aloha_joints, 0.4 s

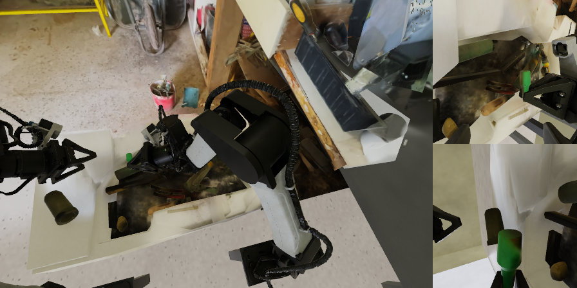R joints 32 132 56 39 -47 60, 324 122 -13, 6 91 -42, -1 -42 -91, 10. L joints 20 108 60 -41 44 9, 333 228 40, 25 -65 -72, 10 -72 69, 60. Camera 53 -6 572, 45 -20 -87, -23 -97 11
[0.353, 1.891, 1.041, -0.709, 0.775, 0.152, 0.64, 0.563, 2.304, 0.972, 0.674, -0.820, 1.046, 0.10]

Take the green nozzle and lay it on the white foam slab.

[0.260, 2.212, 1.306, -0.908, 0.977, 0.309, 0.64, 0.563, 2.304, 0.972, 0.674, -0.820, 1.046, 0.04]
